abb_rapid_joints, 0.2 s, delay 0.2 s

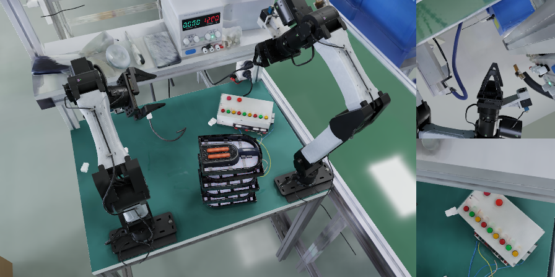R joints 15 75 106 -87 -2 6, 256 -207 353, 54 19 -82, 19 -98 -10, 78. L joints 4 74 87 -85 71 -79, 224 137 364, 17 -93 -31, 88 1 47, 79. Camera -425 224 1031, 55 -20 -81, -34 -94 0
T_ROB_R: MoveAbsJ [14.7,74.6,106.3,-87.2,-2.1,6.0], vmax, fine, tool0;
T_ROB_R: g_MoveTo 77.6;
T_ROB_L: MoveAbsJ [4.4,74.1,86.8,-85.3,71.3,-78.9], vmax, fine, tool0;
T_ROB_L: g_MoveTo 78.8;

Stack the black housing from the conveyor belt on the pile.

Stop;
